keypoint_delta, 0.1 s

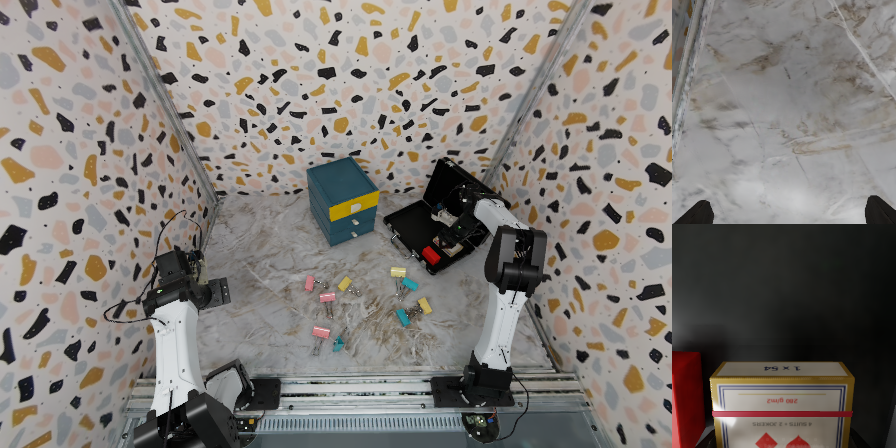R 399 816 590, -11 98 15, 83 0 56, 58. L -348 713 335, -12 89 44, 96 0 27, 76. Camera 877, 0 77 64, 100 1 0

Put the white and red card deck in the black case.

R512520510512499522491496498 L500500500496500499504500501
